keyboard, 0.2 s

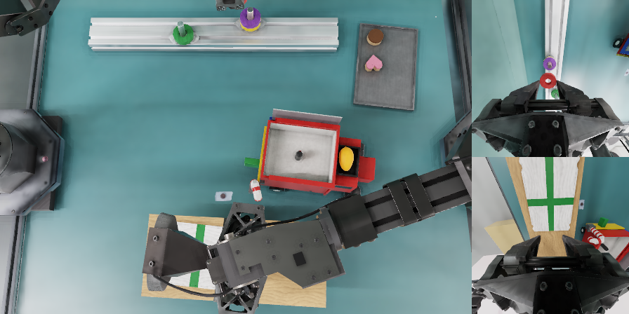R -15 663 -8, 0 100 0, 12 0 99, 53. L -28 669 457, 8 100 -1, 1 -1 -100, 40. Camera 796, -4 97 23, 100 4 0

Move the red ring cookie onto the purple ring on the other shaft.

R> x1 L> d1 r1 x15
